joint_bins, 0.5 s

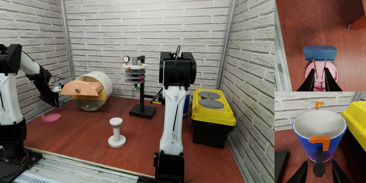R joints 5 97 47 25 16 8, 473 -310 126, 88 -20 -42, -22 -98 0, 45. L joints 25 98 66 -39 12 31, 356 427 74, 36 -6 -93, -15 -99 0, 19. Camera -350 -300 462, 92 24 -32, 25 -97 0

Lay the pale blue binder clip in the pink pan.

128 128 128 128 128 128 124 128 131 123 132 127 129 0
